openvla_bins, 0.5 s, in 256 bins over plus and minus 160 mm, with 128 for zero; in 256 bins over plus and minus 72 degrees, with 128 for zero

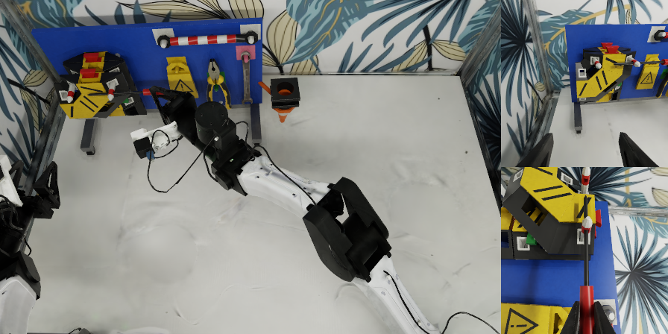R -192 -150 794, -73 -63 28, -2 -39 -92, 13. L -407 3 731, 7 -82 56, 100 4 -5, 62. Camera 861, -2 -48 -88

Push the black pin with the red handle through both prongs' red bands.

119 128 127 128 128 128 0 128 128 128 128 128 128 173
